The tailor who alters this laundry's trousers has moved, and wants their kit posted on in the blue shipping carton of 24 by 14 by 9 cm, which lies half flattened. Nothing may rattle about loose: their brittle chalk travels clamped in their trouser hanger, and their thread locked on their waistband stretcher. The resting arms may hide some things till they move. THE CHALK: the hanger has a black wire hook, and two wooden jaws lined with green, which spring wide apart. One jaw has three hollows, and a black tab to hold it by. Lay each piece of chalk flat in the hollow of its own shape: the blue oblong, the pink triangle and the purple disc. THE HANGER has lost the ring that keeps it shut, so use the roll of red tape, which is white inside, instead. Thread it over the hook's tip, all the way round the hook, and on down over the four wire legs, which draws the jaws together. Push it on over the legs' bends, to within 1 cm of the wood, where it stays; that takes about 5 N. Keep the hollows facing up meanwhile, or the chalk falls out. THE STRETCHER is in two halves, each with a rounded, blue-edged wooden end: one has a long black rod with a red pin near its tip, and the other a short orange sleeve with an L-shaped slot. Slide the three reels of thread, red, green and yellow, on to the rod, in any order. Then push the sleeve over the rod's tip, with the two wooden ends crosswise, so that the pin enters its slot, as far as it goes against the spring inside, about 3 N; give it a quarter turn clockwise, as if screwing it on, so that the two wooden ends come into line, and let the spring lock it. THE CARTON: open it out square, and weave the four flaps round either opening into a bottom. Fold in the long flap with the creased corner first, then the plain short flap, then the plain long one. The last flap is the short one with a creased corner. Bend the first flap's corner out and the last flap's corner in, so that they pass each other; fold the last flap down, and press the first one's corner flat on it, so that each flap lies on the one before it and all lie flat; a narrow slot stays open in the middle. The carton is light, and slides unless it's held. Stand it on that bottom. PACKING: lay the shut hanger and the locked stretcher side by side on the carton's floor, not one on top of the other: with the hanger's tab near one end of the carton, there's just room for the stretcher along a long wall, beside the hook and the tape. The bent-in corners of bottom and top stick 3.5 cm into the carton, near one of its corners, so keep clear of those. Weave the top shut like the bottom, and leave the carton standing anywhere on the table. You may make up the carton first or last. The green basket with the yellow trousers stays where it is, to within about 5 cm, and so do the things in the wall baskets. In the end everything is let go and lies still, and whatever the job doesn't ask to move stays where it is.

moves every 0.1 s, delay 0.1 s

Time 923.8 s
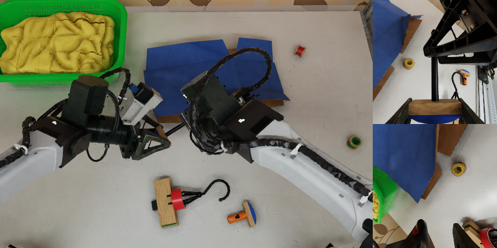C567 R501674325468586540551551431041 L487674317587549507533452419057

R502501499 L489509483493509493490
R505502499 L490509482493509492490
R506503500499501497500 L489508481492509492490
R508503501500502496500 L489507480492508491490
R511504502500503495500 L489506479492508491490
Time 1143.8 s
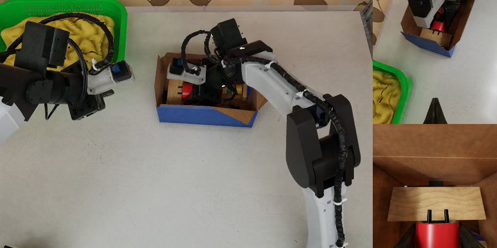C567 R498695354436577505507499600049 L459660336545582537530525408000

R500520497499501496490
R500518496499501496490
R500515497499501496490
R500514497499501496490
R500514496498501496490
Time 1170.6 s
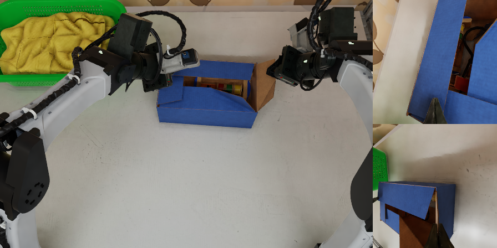C567 R547676360449577538582557496003 L493680363556573539517536408000

L501527490493499504500
L501529489492499504500
L500531488492499505500
L500533488491499505500
L499534487490499506500
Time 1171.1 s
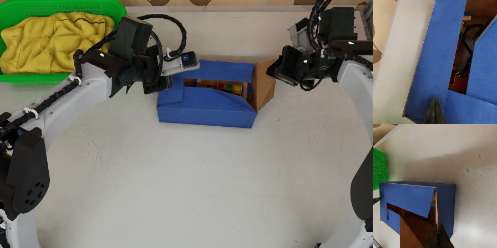C567 R547676360449577538582557496003 L493682362556573539517536408000

L498535488490499506500
L498538487490499506500
L498538487490499506500
R500500500500501499540 L498538487490499506500
R500500500500501499540 L498537487490499506500
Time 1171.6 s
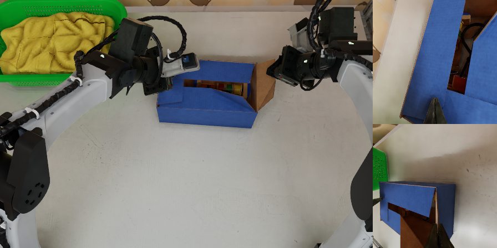C567 R547676360449577538582557496009 L493683362556573538517536408000

R500500500500500499526 L497536487490499506500
L497536487490499506500
L497536487490499506500
L497536487490499506500
L498535487490499506500
L497535487490499506500
L497535487489499506500
L497535487489499506500
L497535487490499506500
L498535487490499506500
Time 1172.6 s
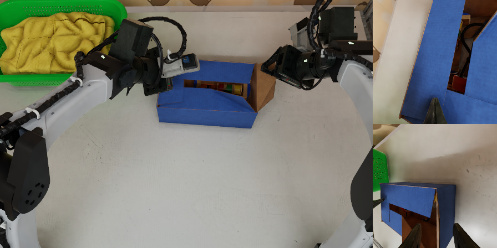C567 R547676360449577538582557495041 L493683362556573538517536408000

L497535487489499506500
L497535487490499506500
L497535487490499506500
L497535487489499506500
L497535487489499506500
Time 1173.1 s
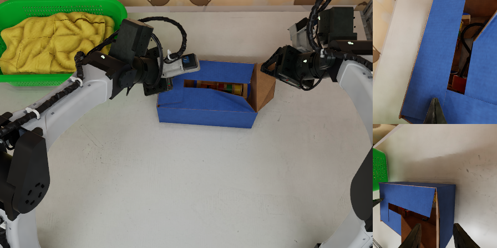C567 R547676360449577538583556495041 L493683362556573538517536408000

L497535487490499506500
L497535487490499506500
L497535487489499506500
L498535487489499506500
L497535487490499506500
L497535487490499506500
L497535487489499506500
L497535487489499506500
L497535487490499506500
L497535487490499506500
L497535487490499506500
L497535487489499506500
L498535487489499506500
L497534487490499506500
L497534487490499506500
R500500497494505503500 L497534487490499506500
R500499494489510506500 L498534488490499506500
R500499491484515509505 L497534488490499506500
R500501489481517511505 L497533488490499506500
R499502487479519512506 L497533488490499506500
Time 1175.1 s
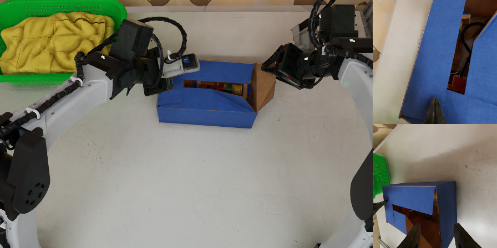C567 R547675359450578536580558484045 L493683362556573539517536408000

R499502487479519513500 L497533488490499506500
R499502486478519514500 L497533488490499506500
R499501486478519514500 L497533488490499506500
R499501487478519514505 L497533488490499506500
R500501487478520514505 L497533488490499506500
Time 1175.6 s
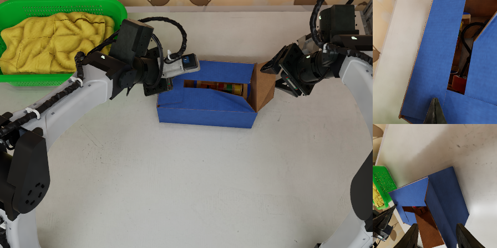C567 R546674355447580530566560455050 L493683362556573539517536408000

R501502487477520514505 L497533488490499506500
R501502487477520514500 L497533488490499506500
R500501487477520514500 L497533488490499506500
R500502487477520514500 L497533488490499506500
R500502488478521514500 L497533488490499506500
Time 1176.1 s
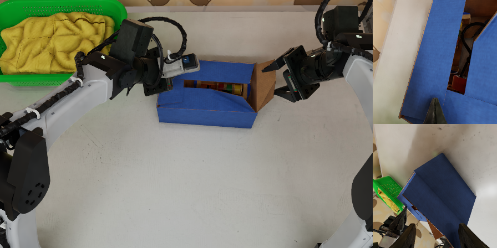C567 R546673352443579524545554429055 L493683362556573539517536408000

R500502489479522513500 L497533488490499506500
R500501491481524511500 L497533488490499506500
R499502491482525510500 L497533488490499506500
R499500493485527509500 L497533488490499506500
R499495496488528507500 L497533488490499506500
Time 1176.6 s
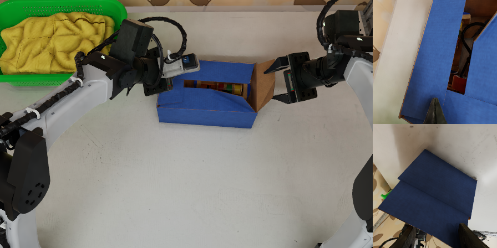C567 R546675350441578522519540410055 L493683362556573539517535408000

R499493499489528505500 L497533488490499506500
R498495500489528504500 L497533488490499506500
R497498502487527503493 L497533488490499506500
R497500503484526503493 L497533488490499506500
R497502504483525502488 L497533488490499506500
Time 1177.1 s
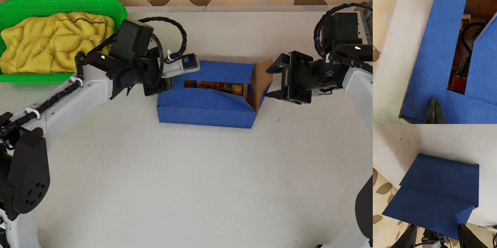C567 R545672350446579529488527405051 L493683362556573539517535408000

R497502505483525502492 L497533488490499506500
R497508507488517501487 L497533488490499506500
R497516507492509500490 L497533488490499506500
R504510502494504500494 L497533488490499506500
R510500499497503499500 L497533488490499506500
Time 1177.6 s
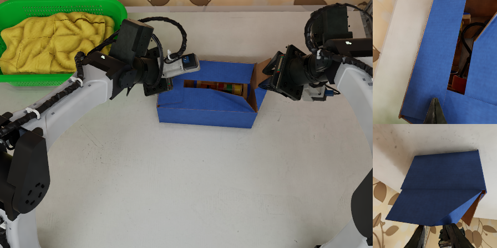C567 R542672352450581529470515406033 L493683362556573539517535408000

R515488495498502499500 L497533488490499506500
R519482491 L497533488490499506500
R523484492503497497500 L497533488490499506500
R523487494508492496500 L497533488490499506500
R519494497512486494489 L497533488490499506500
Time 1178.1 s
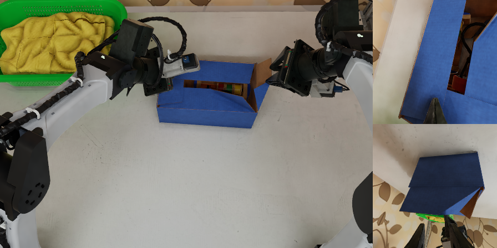C567 R547667352451582531470517406032 L493683362556573539517535408000

R516497501516483493489 L497533488490499506500
R513500503518481493487 L497533488490500506500
R513501506520480493492 L497533488490500506500
R513502507520480493491 L497533488490499506500
R513502508521480493494 L497533488490499506500
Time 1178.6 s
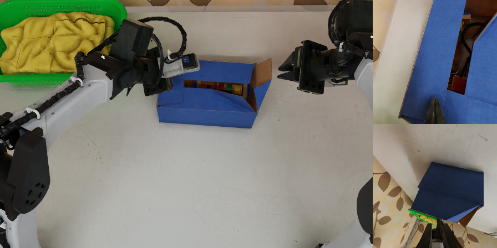C567 R552667354451580535491535407014 L493683362556573539517535408000

R512504509522480493494 L497533488490500506500
R512507510522480494500 L497533488490500506500
R507510509517485496495 L497533488490500506500
R503511508512490498500 L497533488490499506500
R498513506507493499500 L497533488490499506500
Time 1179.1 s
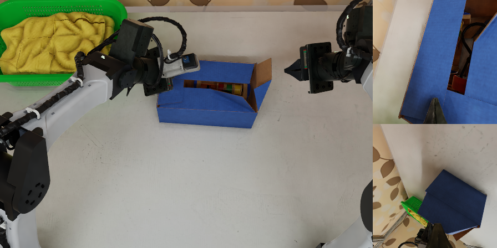C567 R556669357450576541513554417000 L493683362556573539517535408000

R498514504504496500500 L497533488490500506500
R498516504502497501500 L497533488490500506500
R498518503 L497533488490500506500
R498520502 L497533488490500506500
R497520501 L497533488490500506500
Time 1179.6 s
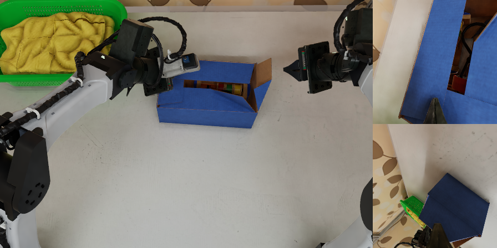C567 R556671359449574544517558420000 L493683362556573539517535408000

R497518500 L497533488490500506500
R497514500 L497533488490500506500
R497512500 L497533488490500506500
R497512499 L497533488490500506500
R497512499 L497533488490500506500
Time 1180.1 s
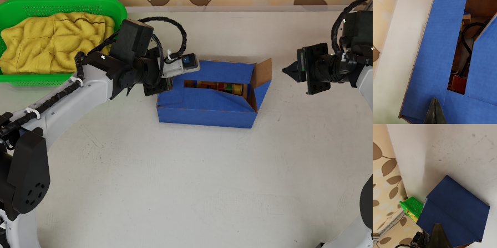C567 R556673360449574544517559421000 L493683362556573539517535408000

R497512498 L497533488490500506500
R497512498 L497533488490500506500
R497512498 L497533488490500506500
R497512498 L497533488490500506500
R497512498 L497533488490500506500
R497510498 L497533488490500506500
R498506499 L497533488490500506500
L497533488490500506500
